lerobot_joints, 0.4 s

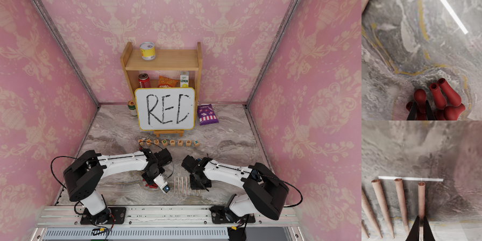R joints 49 80 37 -47 1 48, 129 -156 13, 0 0 -100, 3 -100 0, 5. L joints -54 100 58 -49 0 82, 166 75 18, -1 1 -100, -69 72 1, 11. Camera -122 -64 874, 63 0 -78, -1 -100 -1
{"right_j1.pos": 49.4, "right_j2.pos": 80.3, "right_j3.pos": 37.5, "right_j4.pos": -46.8, "right_j5.pos": 0.5, "right_j6.pos": 48.0, "right_grip.pos": 6, "left_j1.pos": -54.0, "left_j2.pos": 99.6, "left_j3.pos": 57.9, "left_j4.pos": -48.8, "left_j5.pos": 0.1, "left_j6.pos": 82.0, "left_grip.pos": 12}

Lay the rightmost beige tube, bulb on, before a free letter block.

{"right_j1.pos": 49.5, "right_j2.pos": 78.7, "right_j3.pos": 39.6, "right_j4.pos": -51.1, "right_j5.pos": 0.5, "right_j6.pos": 48.1, "right_grip.pos": 1, "left_j1.pos": -52.5, "left_j2.pos": 92.9, "left_j3.pos": 56.9, "left_j4.pos": -50.2, "left_j5.pos": 2.1, "left_j6.pos": 69.7, "left_grip.pos": 9}
